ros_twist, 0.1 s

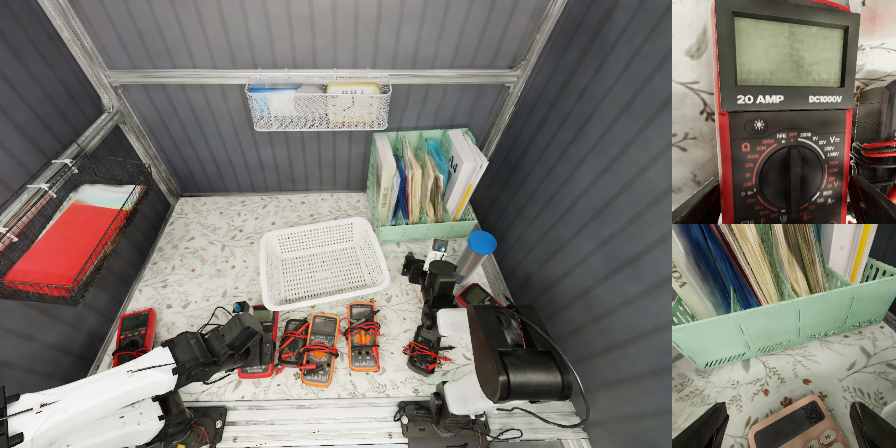R 390 -334 82, 92 -17 -36, -21 -98 -8, 87. L 157 151 31, 34 -18 -92, 3 -98 20, 87. Camera -52 -58 798, 63 -1 -77, -2 -100 0

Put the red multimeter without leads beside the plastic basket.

right_twist: {linear: {x: 0.000, y: 0.000, z: 0.000}, angular: {x: 0.00, y: 0.00, z: 0.00}}
right_gripper: {position: 0.087}
left_twist: {linear: {x: 0.002, y: -0.017, z: -0.006}, angular: {x: 0.15, y: 0.01, z: -0.04}}
left_gripper: {position: 0.087}
